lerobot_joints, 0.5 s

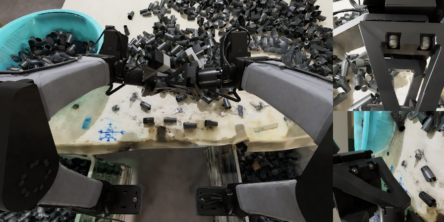R joints 4 92 58 -26 -63 21, 325 -7 171, 14 91 -38, 12 -40 -91, 43. L joints -7 98 60 -21 69 67, 334 -8 166, 6 -95 -31, -99 -1 -15, 39. Camera 52 2 563, 42 1 -91, 1 -100 -1
{"right_j1.pos": 4.4, "right_j2.pos": 92.4, "right_j3.pos": 57.5, "right_j4.pos": -26.0, "right_j5.pos": -63.2, "right_j6.pos": 21.0, "right_grip.pos": 47, "left_j1.pos": -7.5, "left_j2.pos": 98.2, "left_j3.pos": 60.4, "left_j4.pos": -20.8, "left_j5.pos": 69.5, "left_j6.pos": 66.9, "left_grip.pos": 43}

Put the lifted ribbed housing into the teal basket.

{"right_j1.pos": 0.3, "right_j2.pos": 92.6, "right_j3.pos": 59.2, "right_j4.pos": -32.8, "right_j5.pos": -63.6, "right_j6.pos": 12.9, "right_grip.pos": 47, "left_j1.pos": -3.0, "left_j2.pos": 99.7, "left_j3.pos": 65.4, "left_j4.pos": -36.2, "left_j5.pos": 71.5, "left_j6.pos": 79.5, "left_grip.pos": 0}
